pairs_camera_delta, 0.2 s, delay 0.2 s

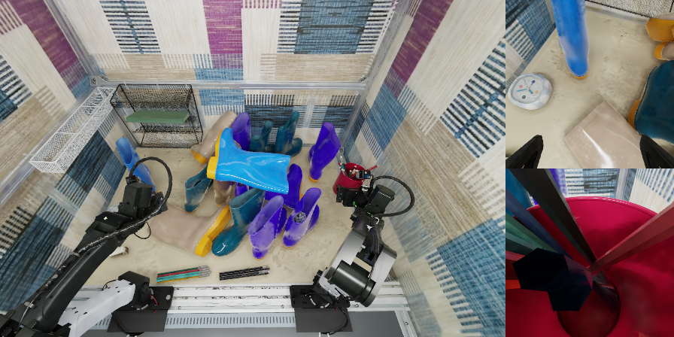R 391 78 860, 1 -43 90, 100 5 1, 89. L -381 124 770, -28 -11 95, 92 -30 24, 92. Camera 868, 1 -64 -77

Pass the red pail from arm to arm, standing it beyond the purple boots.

R: position x=+20 y=+16 z=+63 rotation rx=+1.3 ry=+5.1 rz=+3.4 grip=-10 | L: position x=-40 y=+13 z=+32 rotation rx=+0.0 ry=-13.7 rz=-12.5 grip=+1
